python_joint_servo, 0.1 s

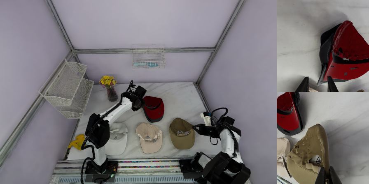R joints -40 62 40 -60 -43 -30, 210 -325 119, 51 46 -73, 4 -86 -51, 7. L joints -35 108 93 -50 -6 -63, 382 52 143, 40 -17 -90, 40 -85 34, 29. Camera -92 58 883, 64 0 -77, -1 -100 -1
right.servo_j([-0.693, 1.079, 0.703, -1.047, -0.758, -0.520])
right.gripper.move(0.007)
left.servo_j([-0.606, 1.885, 1.627, -0.866, -0.098, -1.096])
left.gripper.move(0.029)

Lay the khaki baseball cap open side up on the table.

right.servo_j([-0.700, 1.121, 0.641, -1.015, -0.771, -0.528])
right.gripper.move(0.000)
